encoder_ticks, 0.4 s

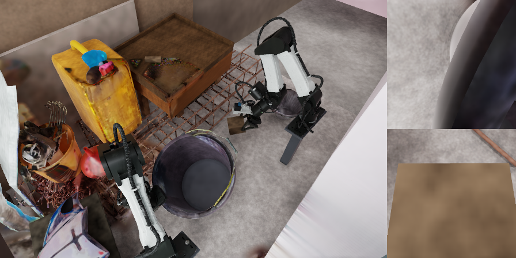R joints 8 134 18 53 -21 -34, 243 -303 189, 37 42 -83, 74 -68 -1, 71. L joints -18 129 31 20 32 -11, 220 237 194, 1 -56 -83, -18 -81 55, 22. Camera -176 461 1188, 44 -44 -78, -71 -71 0
2142,3572,2250,2651,1810,1665,71,1849,3510,2401,2275,2416,1925,22

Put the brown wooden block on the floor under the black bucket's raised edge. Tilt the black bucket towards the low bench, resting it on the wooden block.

2251,3727,2268,2811,1738,1610,50,1915,3562,2400,2299,2465,1951,0
